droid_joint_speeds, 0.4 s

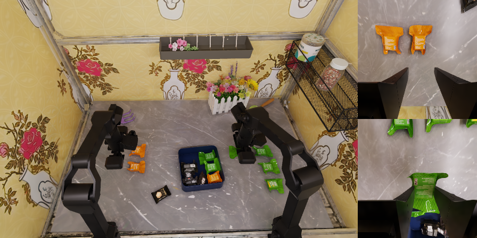R joints 15 108 89 -71 -1 105, 342 -211 99, 0 2 -100, -100 1 0, 30. L joints -2 102 87 -75 0 88, 324 295 125, 0 0 -100, -100 0 0, 44. Camera -116 53 898, 63 -1 -78, -3 -100 -1

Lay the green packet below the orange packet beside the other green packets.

[-0.42, 0.32, -0.08, 0.41, -0.09, -0.44, 0.66, 0.00, 0.00, 0.00, 0.00, 0.00, 0.00, 0.49]
